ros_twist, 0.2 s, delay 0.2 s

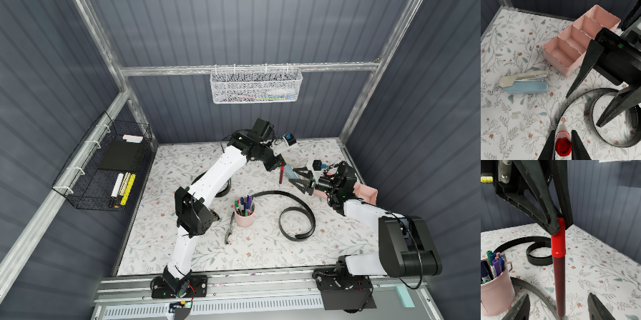R 340 -158 213, 48 87 -8, 87 -48 2, 52. L 364 -106 270, 16 -72 -68, -97 -22 1, 14. Camera -121 69 871, 64 -1 -76, -4 -100 -2

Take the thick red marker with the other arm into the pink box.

right_twist: {linear: {x: 0.000, y: 0.000, z: 0.000}, angular: {x: 0.00, y: 0.00, z: 0.00}}
right_gripper: {position: 0.052}
left_twist: {linear: {x: -0.002, y: 0.001, z: -0.002}, angular: {x: 0.00, y: 0.00, z: 0.00}}
left_gripper: {position: 0.007}
